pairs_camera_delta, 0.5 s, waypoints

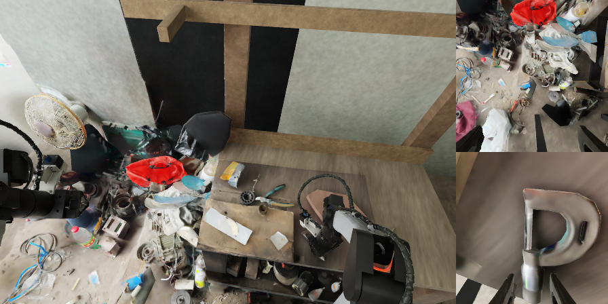R 318 344 856, 0 67 74, 89 -34 31, 36. L -417 135 630, 0 22 98, 100 0 0, 93. Camera 874, 0 -66 -75

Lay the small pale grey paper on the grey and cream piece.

R: position x=-33 y=-39 z=-30 rotation rx=+0.2 ry=+12.9 rz=+14.4 grip=+7 | L: position x=+0 y=+0 z=+0
